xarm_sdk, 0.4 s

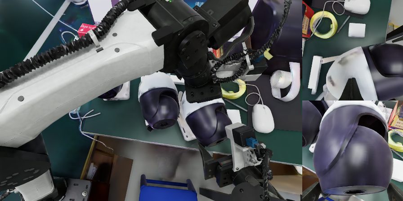R 159 -143 130, 79 32 -53, 37 -93 0, 92. L 269 -105 201, 9 -46 -88, -99 -11 -5, 0. Camera 67 3 554, 43 8 -90, 9 -99 -5
right.set_servo_cartesian([159.3, -143.0, 129.9, -179.7, -57.9, 21.5])
right.set_gripper_position(836)
left.set_servo_cartesian([268.7, -105.3, 201.5, -177.0, -28.1, -85.1])
left.set_gripper_position(0)

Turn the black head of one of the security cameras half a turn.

right.set_servo_cartesian([161.7, -141.1, 137.7, -180.2, -58.1, 22.1])
right.set_gripper_position(738)
left.set_servo_cartesian([257.8, -90.9, 181.9, -180.3, -24.1, -82.8])
